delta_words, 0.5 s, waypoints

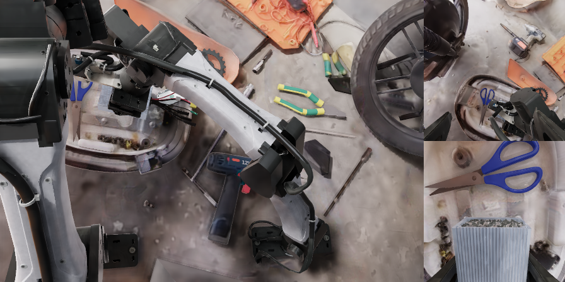R -21 759 263, -26 96 0, 15 5 99, 65. L -114 471 274, -11 73 68, 96 -10 26, 91. Camera 884, 21 95 22, 98 -21 0

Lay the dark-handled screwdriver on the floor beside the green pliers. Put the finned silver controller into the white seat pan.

R left 12 down 19 away 8 tipaway 1 cw 1 tipleft 1 close 41 L left 16 up 13 near 9 tipaway 2 ccw 4 tipleft 2 open 1
